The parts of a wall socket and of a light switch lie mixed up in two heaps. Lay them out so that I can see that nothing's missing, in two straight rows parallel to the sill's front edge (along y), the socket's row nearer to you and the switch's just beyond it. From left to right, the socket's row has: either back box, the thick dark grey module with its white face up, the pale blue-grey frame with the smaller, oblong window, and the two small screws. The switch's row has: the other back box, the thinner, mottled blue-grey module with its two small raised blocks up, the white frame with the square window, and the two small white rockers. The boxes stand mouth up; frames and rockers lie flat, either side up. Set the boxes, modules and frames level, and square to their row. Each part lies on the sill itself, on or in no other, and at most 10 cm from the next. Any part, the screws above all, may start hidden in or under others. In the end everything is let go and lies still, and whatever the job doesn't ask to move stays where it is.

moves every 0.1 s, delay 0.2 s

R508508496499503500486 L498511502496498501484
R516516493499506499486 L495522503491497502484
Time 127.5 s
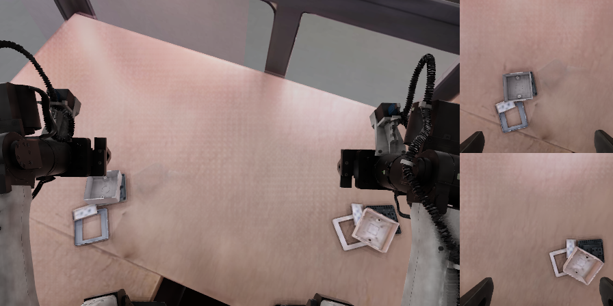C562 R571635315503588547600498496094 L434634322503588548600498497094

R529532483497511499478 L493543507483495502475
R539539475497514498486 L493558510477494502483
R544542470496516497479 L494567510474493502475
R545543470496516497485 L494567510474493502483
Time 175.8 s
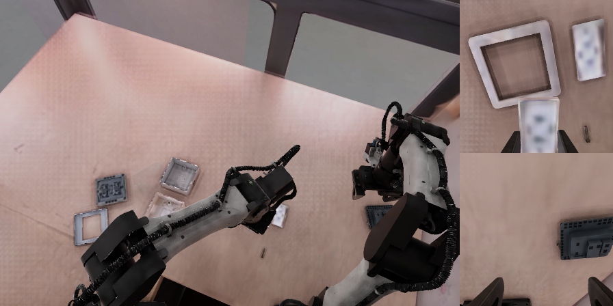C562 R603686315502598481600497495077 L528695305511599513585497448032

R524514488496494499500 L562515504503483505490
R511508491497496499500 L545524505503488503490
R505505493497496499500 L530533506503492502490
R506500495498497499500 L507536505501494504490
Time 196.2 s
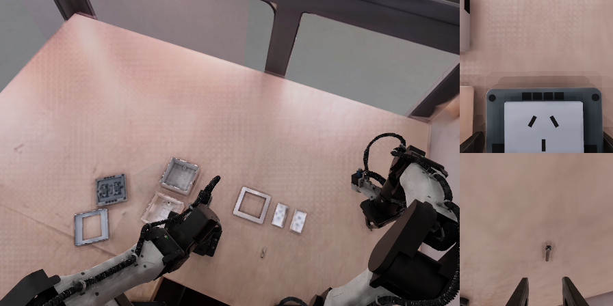C562 R603703301506597478593502538030 L485706302514589543593504463093

R505516506503502498500 L495463483500500498500
R505514505502502498500 L480455487497495497500
R503512503 L465453492494490496500
R504509504 L449463499489485496500
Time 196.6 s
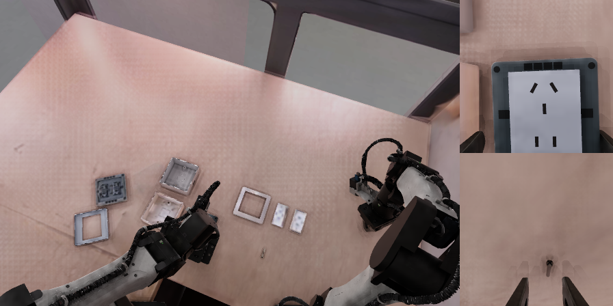C562 R603706301506597478593502537030 L482701297513590541592505460093

R504506505502502499500 L440476500485484497500
R505504507503502499500 L438484501482485498488
R505504507502501499500 L440485501482487497488
R505503507502501498500 L442484504483488496478
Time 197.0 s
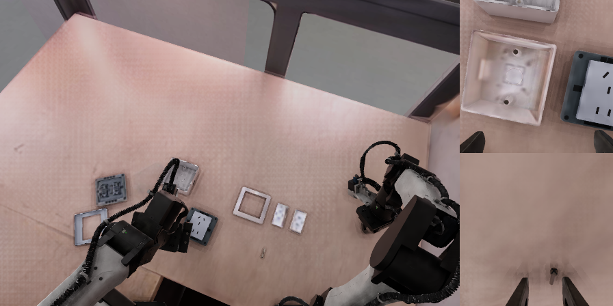C562 R603707300506597478593503537030 L457693300501596529599502489086

R504503507503501498500 L443485505483489496485
R504502507503501498500 L443485506484490496478
R504502507503501498500 L442484506484491497486
R504502507502501498470 L448492509488491497483
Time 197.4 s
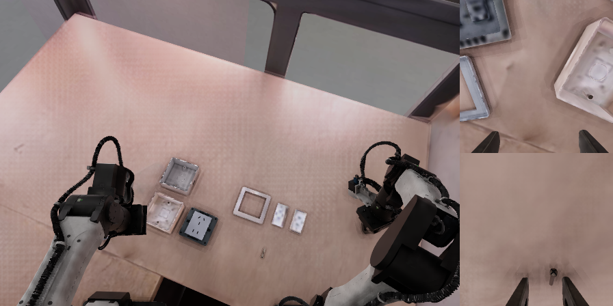C562 R603708300506597478593503537030 L437691303497599511600502508061

R503502506502501499470 L453501512492490498490
R500501503501501500489 L473509508496494498495
R497501500 L488511505500497498500
R497496499499501502500 L497503505503500499500
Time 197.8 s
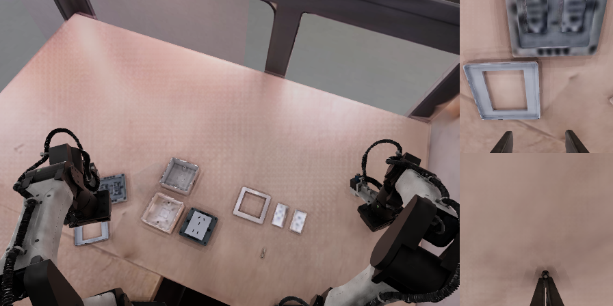C562 R605708302509598480593499537002 L421694305499600496598502521045

R496490498 L500500505504500500500
R496479498 L501499504
R496468497 L501499504
R496460497 L500498504503500499500
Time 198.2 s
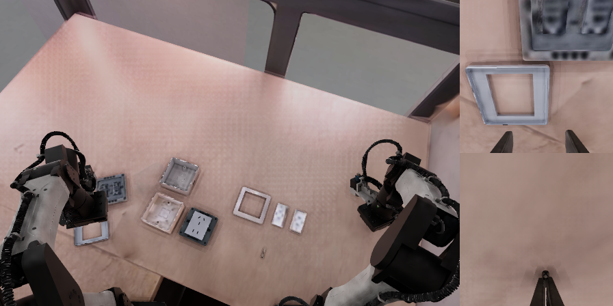C562 R605707302508598480593499536002 L421695305499600495598502521045

R495456495 L500498504503499499500
R494459493 L500498504
R494462493 L500498503
R494469492 L500498502
